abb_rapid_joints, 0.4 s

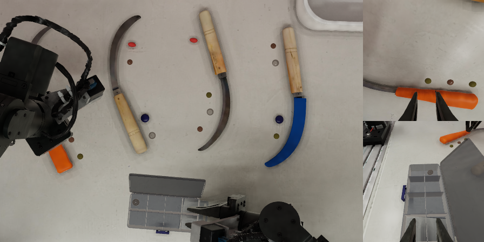R joints 42 92 7 51 -36 -25, 141 -45 33, 9 88 -47, 100 -9 3, 25. L joints -17 105 69 -51 -1 40, 320 209 44, 4 1 -100, -84 -54 -4, 24. Camera 277 0 676, 7 -3 -100, 0 -100 4
T_ROB_R: MoveAbsJ [42.0,92.0,6.6,50.5,-36.0,-25.1], vmax, fine, tool0;
T_ROB_R: g_MoveTo 24.8;
T_ROB_L: MoveAbsJ [-17.4,105.3,69.3,-51.1,-1.1,39.6], vmax, fine, tool0;
T_ROB_L: g_MoveTo 24.1;

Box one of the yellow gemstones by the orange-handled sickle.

T_ROB_R: g_MoveTo 24.4;
T_ROB_L: MoveAbsJ [-16.9,108.7,69.4,-50.5,-0.3,45.1], vmax, fine, tool0;
T_ROB_L: g_MoveTo 24.9;
